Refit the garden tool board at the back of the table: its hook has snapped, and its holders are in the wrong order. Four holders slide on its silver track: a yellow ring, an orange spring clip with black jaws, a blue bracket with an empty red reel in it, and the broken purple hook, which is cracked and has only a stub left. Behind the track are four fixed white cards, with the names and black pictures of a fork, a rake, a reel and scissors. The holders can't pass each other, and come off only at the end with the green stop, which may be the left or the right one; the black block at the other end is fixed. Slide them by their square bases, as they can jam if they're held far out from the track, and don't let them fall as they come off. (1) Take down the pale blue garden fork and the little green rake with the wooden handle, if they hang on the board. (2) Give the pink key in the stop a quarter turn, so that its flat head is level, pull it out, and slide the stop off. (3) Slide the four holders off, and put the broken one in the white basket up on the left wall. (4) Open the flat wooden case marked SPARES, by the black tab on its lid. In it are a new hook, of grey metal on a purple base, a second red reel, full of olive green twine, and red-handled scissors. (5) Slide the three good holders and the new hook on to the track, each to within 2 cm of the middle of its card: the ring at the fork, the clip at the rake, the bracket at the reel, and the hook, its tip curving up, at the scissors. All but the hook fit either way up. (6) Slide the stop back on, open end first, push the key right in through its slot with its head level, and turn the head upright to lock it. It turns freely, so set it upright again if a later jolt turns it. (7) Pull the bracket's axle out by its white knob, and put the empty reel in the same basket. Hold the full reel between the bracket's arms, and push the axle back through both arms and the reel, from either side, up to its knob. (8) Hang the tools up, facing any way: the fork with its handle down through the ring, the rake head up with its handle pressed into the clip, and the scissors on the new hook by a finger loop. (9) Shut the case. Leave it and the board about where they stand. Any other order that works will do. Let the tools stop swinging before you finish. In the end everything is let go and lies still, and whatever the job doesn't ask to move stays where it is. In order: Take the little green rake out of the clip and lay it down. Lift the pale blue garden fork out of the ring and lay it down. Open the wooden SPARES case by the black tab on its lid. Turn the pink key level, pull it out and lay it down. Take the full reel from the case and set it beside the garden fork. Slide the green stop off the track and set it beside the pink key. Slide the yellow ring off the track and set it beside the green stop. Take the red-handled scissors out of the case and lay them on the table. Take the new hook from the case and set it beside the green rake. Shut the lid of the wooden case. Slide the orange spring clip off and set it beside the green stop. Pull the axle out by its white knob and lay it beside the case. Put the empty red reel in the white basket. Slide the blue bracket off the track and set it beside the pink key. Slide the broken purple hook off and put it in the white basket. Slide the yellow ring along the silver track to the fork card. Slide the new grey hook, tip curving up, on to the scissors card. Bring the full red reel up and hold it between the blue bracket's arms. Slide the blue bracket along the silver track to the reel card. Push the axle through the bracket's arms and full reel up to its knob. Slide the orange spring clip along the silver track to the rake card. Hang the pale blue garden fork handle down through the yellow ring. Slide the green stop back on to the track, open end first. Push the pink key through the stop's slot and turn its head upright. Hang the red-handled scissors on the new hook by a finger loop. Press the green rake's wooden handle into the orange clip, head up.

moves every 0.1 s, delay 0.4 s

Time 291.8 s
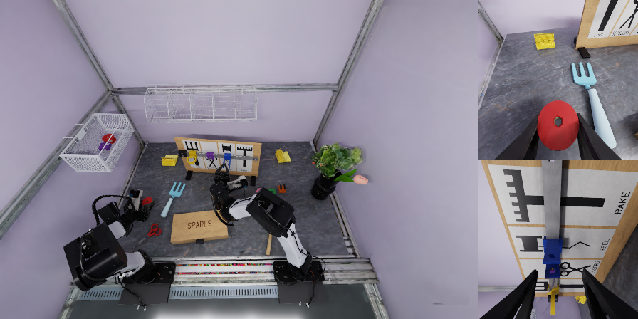C551 R476679383507506600501600494062 L385711352519551584597500477048

R496486490509480484500
R496486491509480484500
R495488489509479483500
R494489488508479483500
